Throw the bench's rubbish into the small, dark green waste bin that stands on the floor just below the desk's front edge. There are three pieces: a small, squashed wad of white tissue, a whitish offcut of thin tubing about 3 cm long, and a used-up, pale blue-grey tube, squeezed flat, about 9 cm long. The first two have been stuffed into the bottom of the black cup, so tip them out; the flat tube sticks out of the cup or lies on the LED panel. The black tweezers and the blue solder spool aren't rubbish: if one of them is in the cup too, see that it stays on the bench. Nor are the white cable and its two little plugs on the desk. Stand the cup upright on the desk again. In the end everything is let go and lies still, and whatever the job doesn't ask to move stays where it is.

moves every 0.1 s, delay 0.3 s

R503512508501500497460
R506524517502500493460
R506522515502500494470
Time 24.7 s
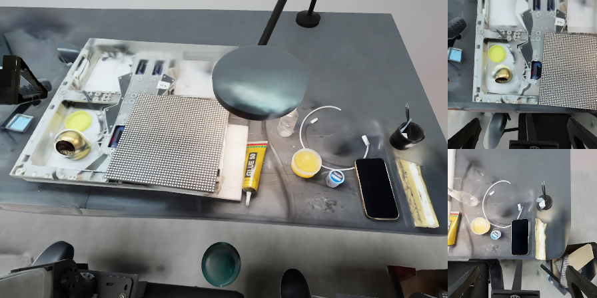C561 R592568299499587550600503496093 L419571313502589546600501494093

R508519520505500492490
R511517525508501490495
R511526528507501488500
R509518524506501490500
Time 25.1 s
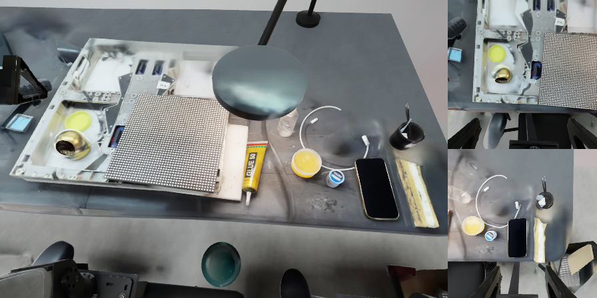C561 R593577303502588548600499496044 L419571313502589546600501494093

R511515526508501489500
R512517529508501488500
R512528531507501488500
R510520525506501490500
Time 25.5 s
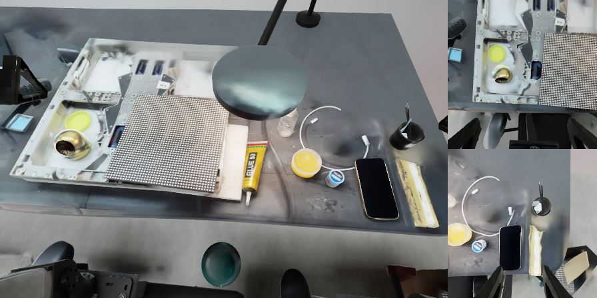C561 R594586308509586550600492497044 L419571313502589546600501494093

R512519527506501490500
R513520529507500489500
R513526530506500488500
R510522525505499490500
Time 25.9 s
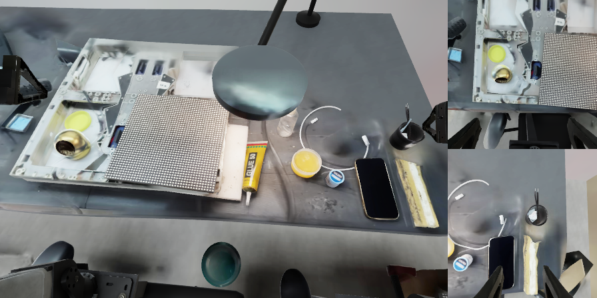C561 R597596315517583553598483495044 L419571313502589546600501494093

R510516523505499491500
R510510521506499492500
R508511519505499493500
R507513515503499494500
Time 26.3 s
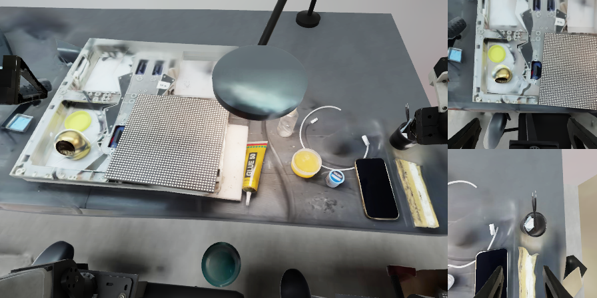C561 R600606320524581554597475495044 L419571313502589546600501494093

R506510513503500495500
R505507511503500495500
R504506510502499496500
R504507509502499496500
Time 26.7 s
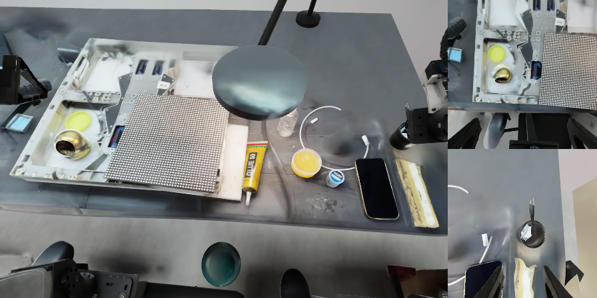C561 R602610324527578557596471494044 L419571313502589546600501494093

R504508508501499496500
R504509507501499496500
R503506505500500497500
R502503504
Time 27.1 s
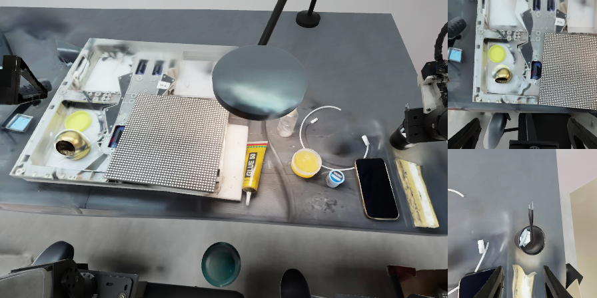C561 R603612326528576558595470494044 L419571313502589546600501494093

R502501503
R501500503
R501500503
R501501502
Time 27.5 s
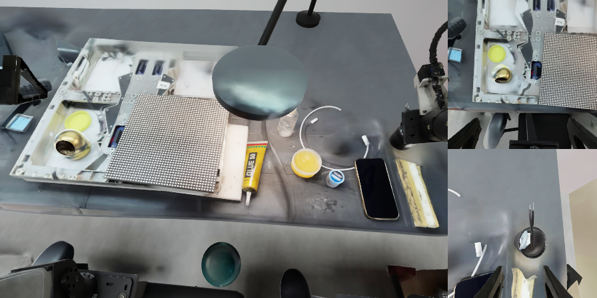C561 R603614327529576558595469494044 L419571313502589546600501494093

R501500502
hold
hold
hold
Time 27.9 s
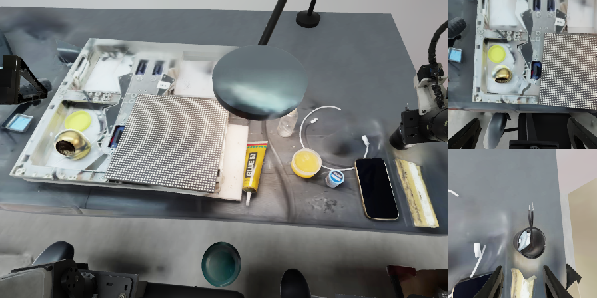C561 R603614327530576558594468494044 L419571313502589546600501494093

hold
R502505506
R504511512
R507517518
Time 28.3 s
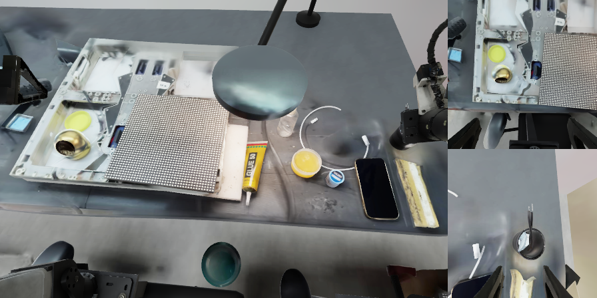C561 R603614328530576558594467494044 L419571313502589546600501494093

R509517521
R510509520503500500500
R509502519505500500500
R508494515506500500500
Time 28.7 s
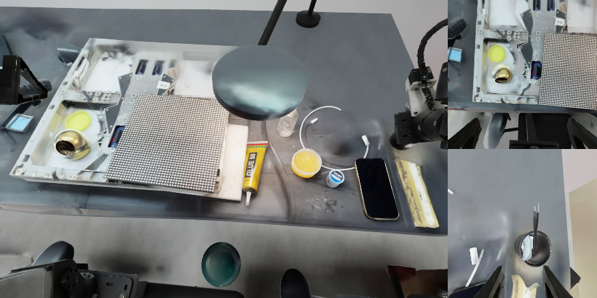C561 R604621331530578555594467496044 L419571313502589546600501494093

R505491512505500500500
R503491509504500501500
R503492507503500501500
R502493506503500501460
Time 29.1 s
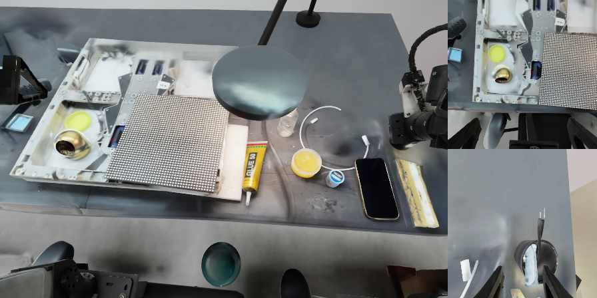C561 R605624334531577556594466495044 L419571313502589546600501494093

R502494505502500501460
R502495505502500501477
R501498503501500501483
R500499501500499501483
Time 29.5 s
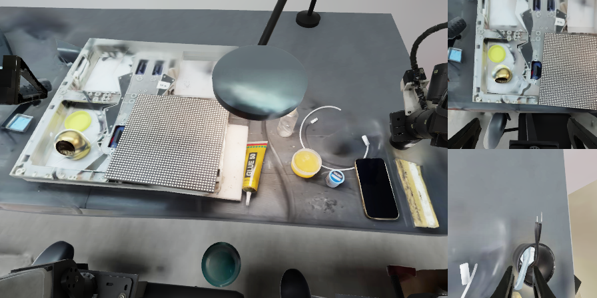C561 R606623335531576558594466494018 L419571313502589546600501494093

R499500500500499501483
R498489499
R497478498
R495462497500497500490
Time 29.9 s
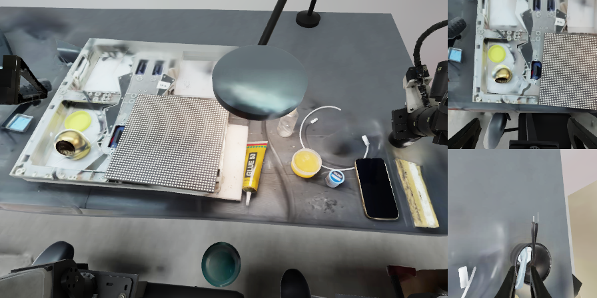C561 R606622335530575558594466494017 L419571313502589546600501494093

R493449495499495500490
R485447488498487501490
R478453481495480502490
R468477469492477502490
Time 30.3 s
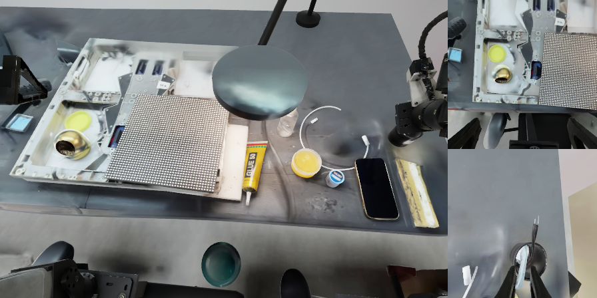C561 R606614337529575559594467496017 L419571313502589546600501494093

R462496462490477502490
R461507462490479502490
R458513461490479503490
R456514462491479503490
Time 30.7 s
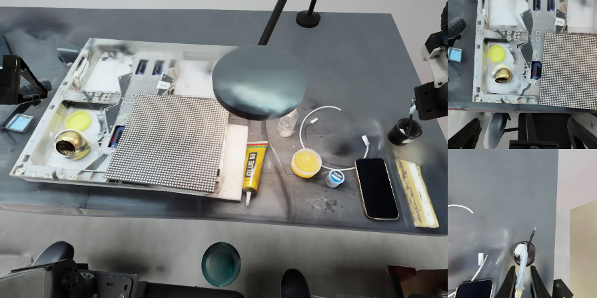C561 R601600333518575563594467513017 L419571313502589546600501494093

R459513463492480503490
R459511463493480502490
R459510462493480502490
R461511464493481502490
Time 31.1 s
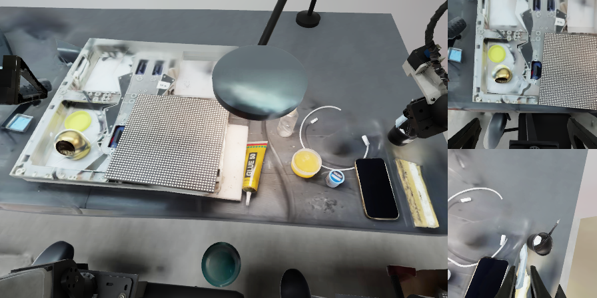C561 R589602324504580560590470533017 L419571313502589546600501494093

R461512462492480503490
R461512461492480503490
R462513461492481503490
R461513460492480502490
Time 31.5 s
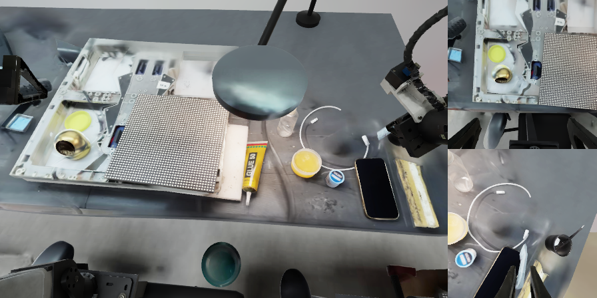C561 R578602316492581558582472549017 L419571313502589546600501494093

R461513460491480502490
R463513461491481502490
R463514460491481502490
R463515459491481502490
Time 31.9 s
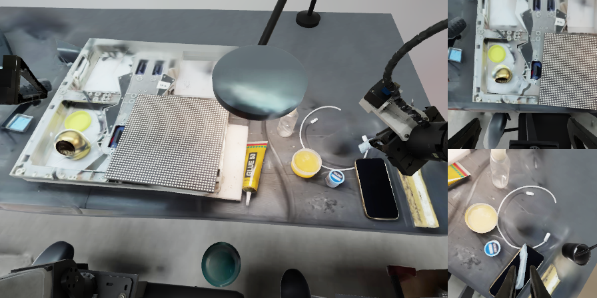C561 R567603307481583552572476566017 L419571313502589546600501494093

R465515460492482502490
R465515460492482502490
R465515460491482502490
R467515461491482502490
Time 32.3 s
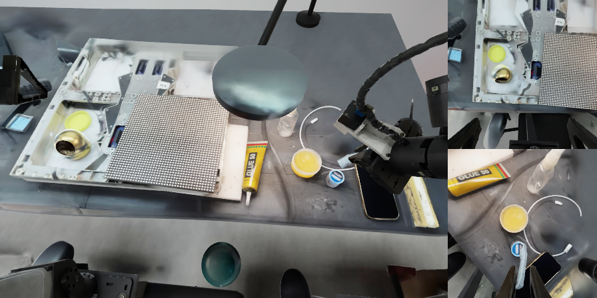C561 R557604300471585545560479578017 L419571313502589546600501494093

R467516461491482502490
R467516460492482501490
R468516461492483501490
R468515462492483501490
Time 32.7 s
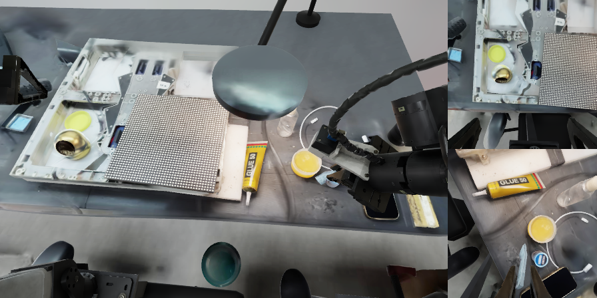C561 R544606290461586533542484589017 L419571313502589546600501494093

R469516463492484501490
R469516465491484501490
R468519467491485501490
R467520469491485501490
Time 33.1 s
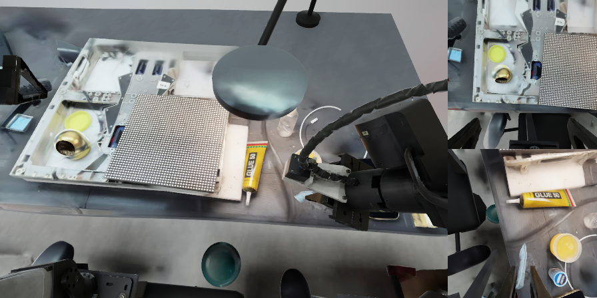C561 R533608281455587522523487597017 L419571313502589546600501494093

R465520469492485502490
R465524474493486502490
R465527479493488502490
R465530482494489501490
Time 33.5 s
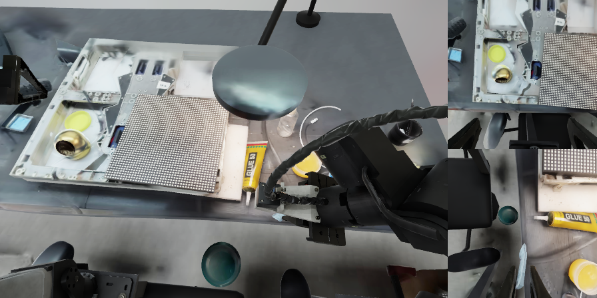C561 R522612273452587509505493600017 L419571313502589546600501494093

R474523486495492501490
R475524490496494502490
R474525494496495502490
R470531494495494501490
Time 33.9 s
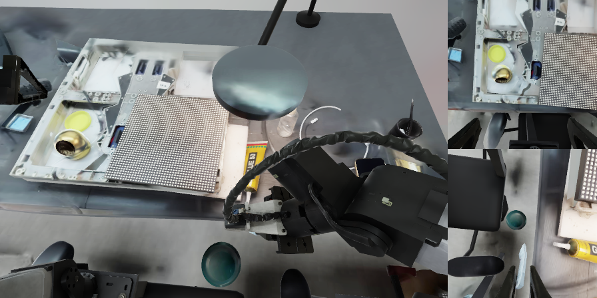C561 R511620268451587499492497600017 L419571313502589546600501494093

R476526493496495501490
R477518496497496502490
R478510498498497504490
R479510497498497503490
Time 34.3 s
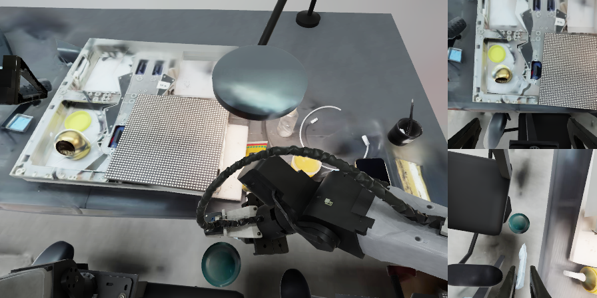C561 R503630268453588493486500599017 L419571313502589546600501494093

R483511495497497502490
R486509494497497501490
R488507494497498501490
R490506494497498501490
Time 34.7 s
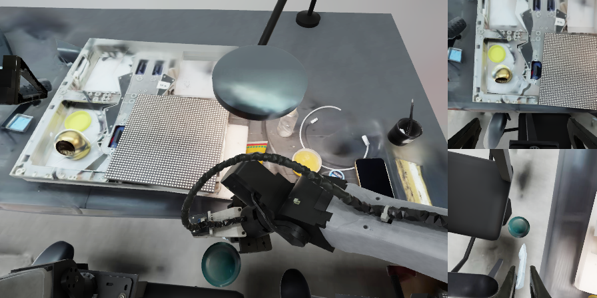C561 R498633269451587493484499599017 L419571313502589546600501494093

R492506493497498501490
R493506493497498501490
R493507492497498500490
R494505492497498500490
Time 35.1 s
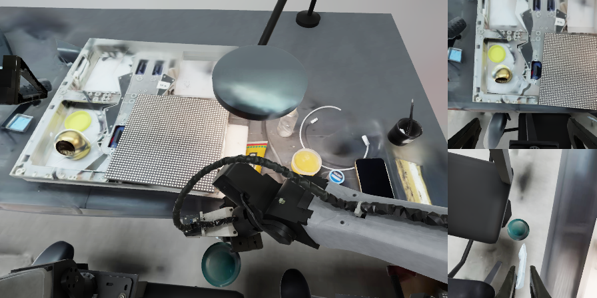C561 R494636270450586492482499598017 L419571313502589546600501494093

R496503492497498500490
R499502492497498500490
R500501491497499500490
R500502491497499500490
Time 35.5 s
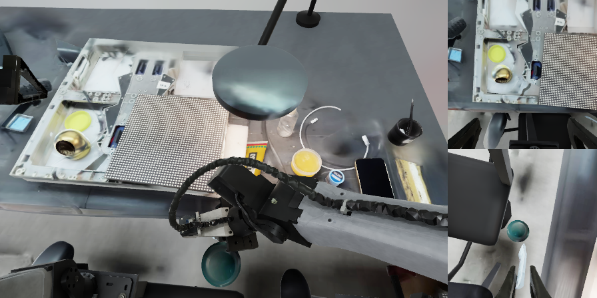C561 R492637270450586491481499598017 L419571313502589546600501494093

R501502491497499499490
R501502492497499499490
R502502494
R503502496
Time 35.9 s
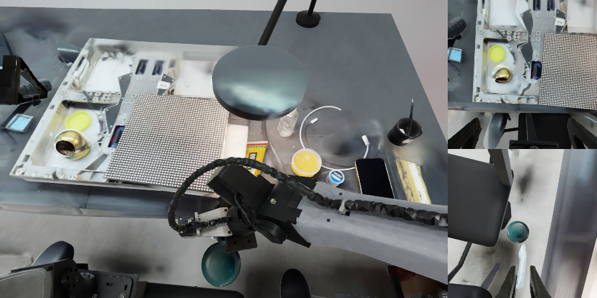C561 R492637270449586491481499598017 L419571313502589546600501494093

R504503497
R503502498
R503502498
R502502499
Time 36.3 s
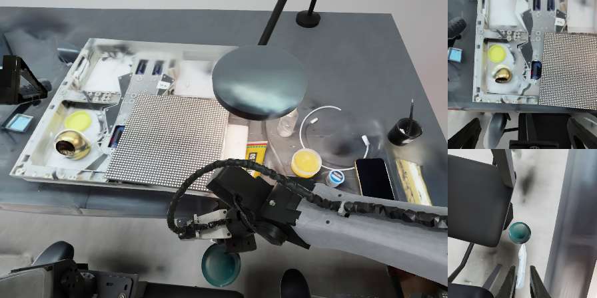C561 R492637269449585489480501598017 L419571313502589546600501494093

R501502499
hold
hold
hold
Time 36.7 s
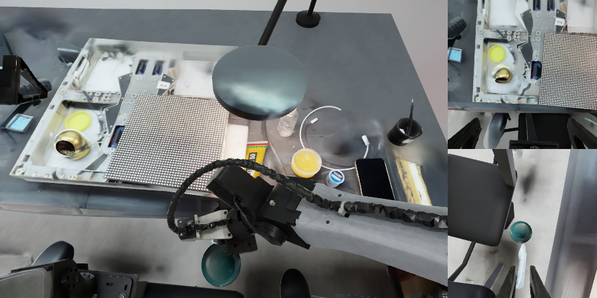C561 R492637268450586488480502598017 L419571313502589546600501494093

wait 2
R500506498
R498512496
R496520494
R493524494
R491525495
R489524497503501502490
R490514502503501503490
R492505506504502503490
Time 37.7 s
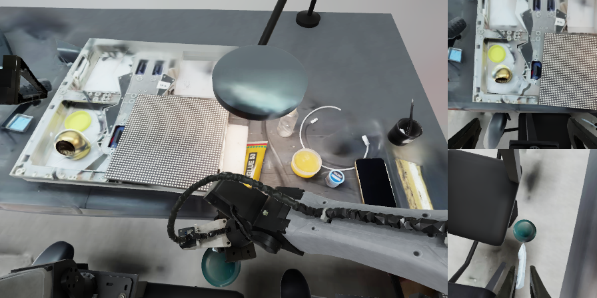C561 R492645264452587485479505598017 L419571313502589546600501494093

R494498509504502503490
R496497508504502502490
R498498507503502501528
R499499506503501501528
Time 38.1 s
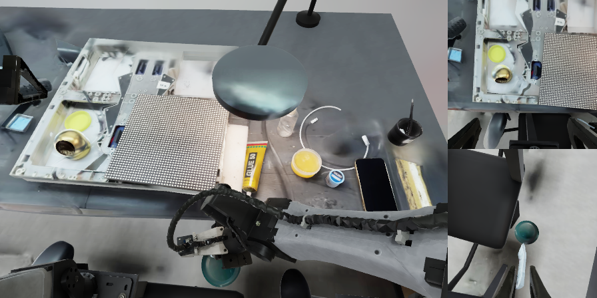C561 R490650262452586485479505598017 L419571313502589546600501494093

R499499505503501501522
R500499504
R500499503
R500498502
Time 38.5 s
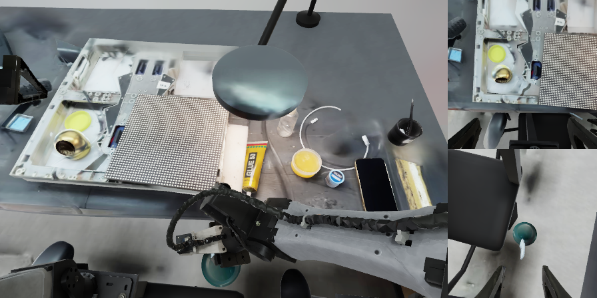C561 R489649263450586487479503598043 L419571313502589546600501494093

R504484501501503501500
R509469500501506502500
R514448499502510504500
R517434499503512505500
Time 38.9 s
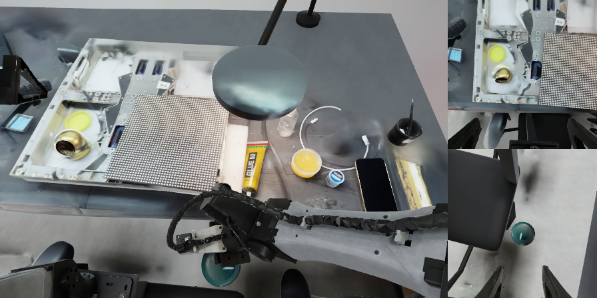C561 R490650264450586489480502598043 L419571313502589546600501494093

R525433502502515504500
R534439504501517502500
R541459508499516500500
R544475513499515499500
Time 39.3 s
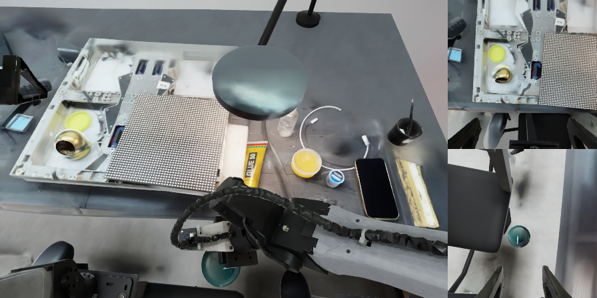C561 R492629265442581499490495599043 L419571313502589546600501494093

R545486516499514498500
R532495509498509497500
R530496511499507499500
R532498515500507501500
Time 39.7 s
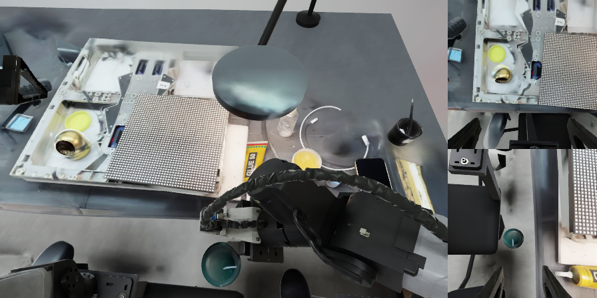C561 R502617269439579509505492600043 L419571313502589546600501494093

R539498519501508502500
R527496512501504502500
R523494510501501503500
R525496512501501504500
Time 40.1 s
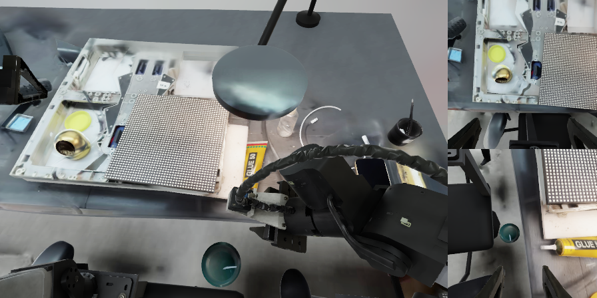C561 R515616276442579519520492598043 L419571313502589546600501494093

R533496516501504504500
R523496510501501504500
R520494509501500504500
R523495511501500505500
